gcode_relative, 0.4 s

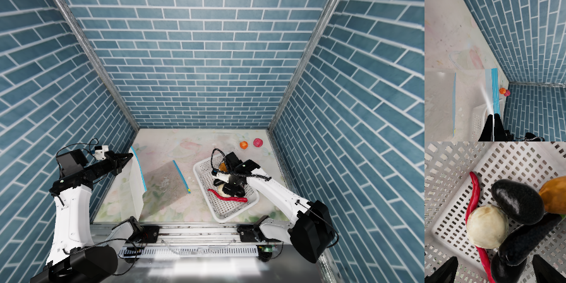R 207 -154 112, 11 20 -97, 92 -40 2, 81. L 286 325 285, 80 -45 -40, 24 -37 90, 3. Camera -57 -61 801, 64 -1 -77, -1 -100 1

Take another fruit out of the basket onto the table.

T1 G91 G1 X-2.1 Y1.2 Z-2.4 A0.0 B0.1 C0.5 S81.5
T2 G91 G1 X0.0 Y0.0 Z0.0 A0.0 B0.0 C0.0 S0.0
